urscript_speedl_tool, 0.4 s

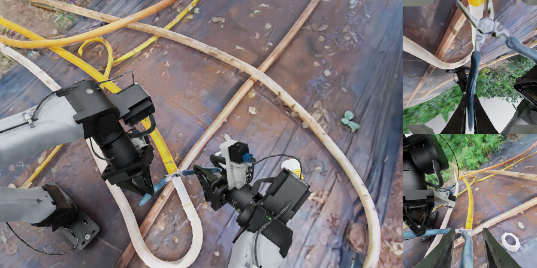R 10 571 138, -66 31 69, 75 38 54, 48. L -116 574 79, 41 66 -63, 91 -32 26, 13. Camera 753, 0 94 35, 100 0 0

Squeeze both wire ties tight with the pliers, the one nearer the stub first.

speedl(in_tool([0.000, 0.000, 0.001, 0.00, -0.02, 0.01]), a=5) # right
rq_move(123) # right
speedl(in_tool([0.000, 0.000, -0.001, 0.00, 0.00, 0.00]), a=5) # left
rq_move(255) # left
